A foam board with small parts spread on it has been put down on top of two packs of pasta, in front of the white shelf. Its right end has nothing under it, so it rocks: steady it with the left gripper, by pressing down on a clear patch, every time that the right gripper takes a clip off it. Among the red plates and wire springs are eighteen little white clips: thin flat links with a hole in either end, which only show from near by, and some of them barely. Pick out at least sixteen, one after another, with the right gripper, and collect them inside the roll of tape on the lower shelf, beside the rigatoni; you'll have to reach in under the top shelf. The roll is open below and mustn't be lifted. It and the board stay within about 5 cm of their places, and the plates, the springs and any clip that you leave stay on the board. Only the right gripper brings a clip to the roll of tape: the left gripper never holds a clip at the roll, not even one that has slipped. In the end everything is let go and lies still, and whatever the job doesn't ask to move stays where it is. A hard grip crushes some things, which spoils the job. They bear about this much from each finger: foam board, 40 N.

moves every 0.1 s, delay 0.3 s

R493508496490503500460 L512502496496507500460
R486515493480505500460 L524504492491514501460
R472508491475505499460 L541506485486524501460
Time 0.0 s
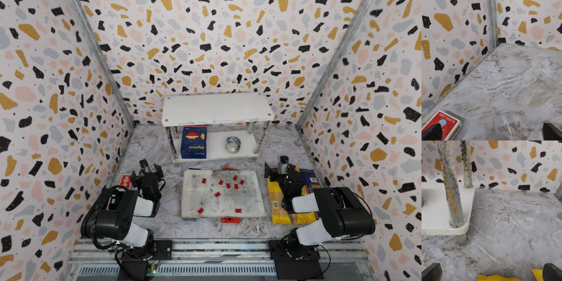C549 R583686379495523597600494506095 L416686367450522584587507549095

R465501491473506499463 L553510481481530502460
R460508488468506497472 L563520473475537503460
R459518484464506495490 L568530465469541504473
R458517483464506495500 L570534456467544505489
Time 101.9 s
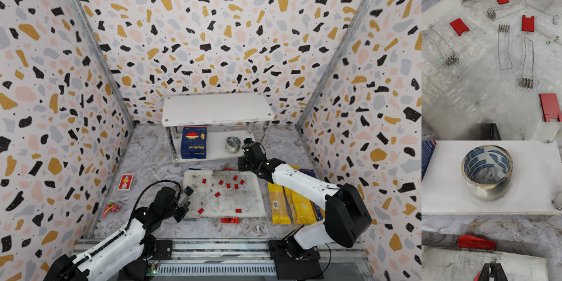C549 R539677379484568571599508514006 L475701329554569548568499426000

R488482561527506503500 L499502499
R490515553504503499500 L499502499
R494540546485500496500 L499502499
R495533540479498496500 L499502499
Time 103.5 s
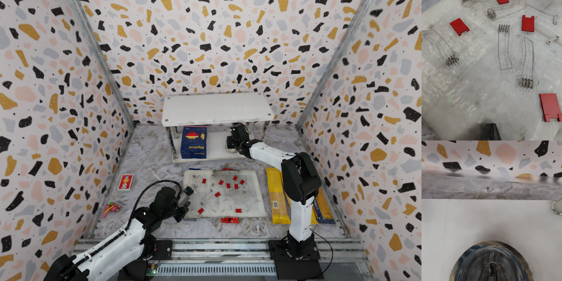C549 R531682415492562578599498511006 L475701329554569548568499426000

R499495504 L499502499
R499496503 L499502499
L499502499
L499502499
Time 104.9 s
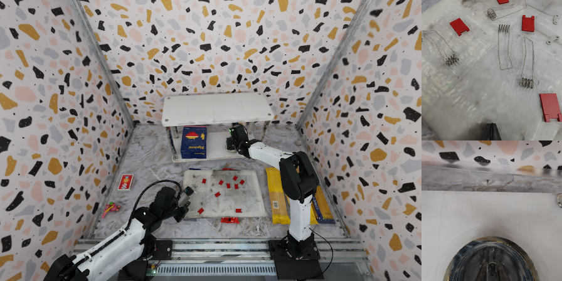C549 R531685415492564576599498512016 L475701329553569548568499426000

R492467460515478483500 L499502499
R488481430505469475507 L499502499
R482493413498461470507 L499502499
R482505404491458468500 L499502499
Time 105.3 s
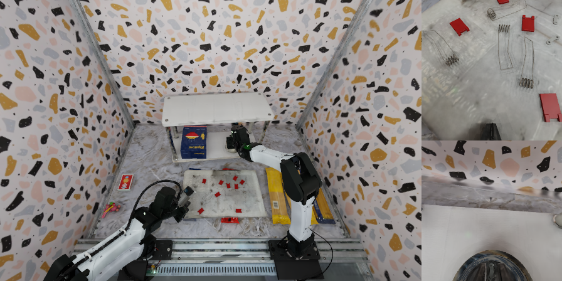C549 R530680415488553584598493519012 L475701329553569548568499426000

R486516401486458467500 L499502499
R488520404482460468500 L499502499
R490522405480460469500 L499502499
R494526406478460469500 L499502499
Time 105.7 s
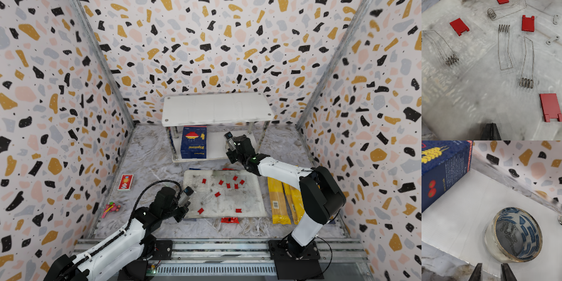C549 R525677392474558577581470550018 L475701329553569548568499426000

R498529407476459470500 L499502499
R502533412474458470500 L499502499
R506537416473458470500 L499502499
R508537424474457470500 L499502499
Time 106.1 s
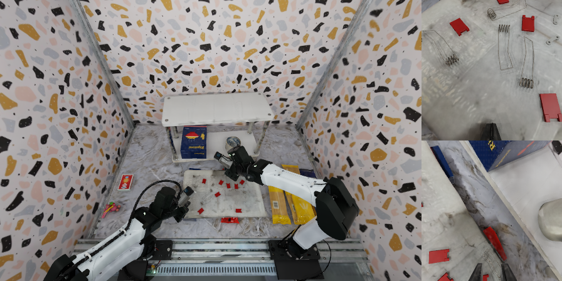C549 R519683363468581549540464584018 L475701329553569548568499426000

R511537428474456471500 L499502499
R504524448481462477500 L499502499
R496511467489469483500 L499502499
R498503480493479490500 L499502499
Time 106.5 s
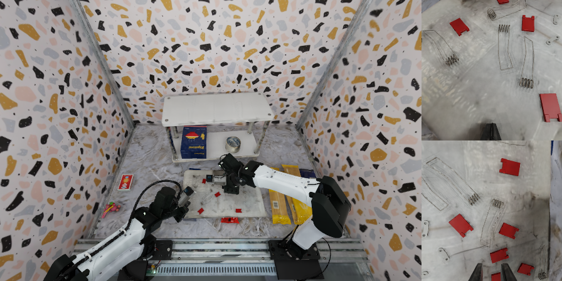C549 R516693344478596519496480598018 L475701329553569548568499426000

R504501484495487493500 L499502499
R512502484495493494500 L499502499
R512502484495495494500 L499502499
R511502486495496495500 L499502499
